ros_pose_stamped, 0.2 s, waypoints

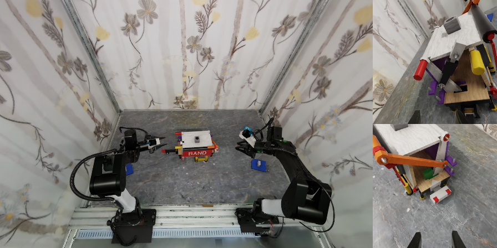R 309 -237 176, 41 71 -58, 87 -50 1, 30. L 354 179 156, 34 -93 -15, -84 -23 -50, 35. Camera -127 63 893, 64 -2 -77, -1 -100 1
right_pose: {position: {x: 0.3091, y: -0.2372, z: 0.1756}, orientation: {x: -0.767, y: -0.447, z: -0.400, w: 0.227}}
right_gripper: {position: 0.0304}
left_pose: {position: {x: 0.3544, y: 0.1786, z: 0.1558}, orientation: {x: 0.488, y: -0.582, z: 0.613, w: 0.219}}
left_gripper: {position: 0.0348}

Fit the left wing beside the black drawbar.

right_pose: {position: {x: 0.3092, y: -0.2372, z: 0.1757}, orientation: {x: -0.767, y: -0.447, z: -0.400, w: 0.227}}
left_pose: {position: {x: 0.3454, y: 0.2181, z: 0.1278}, orientation: {x: 0.672, y: -0.488, z: 0.511, w: 0.220}}
left_gripper: {position: 0.0357}
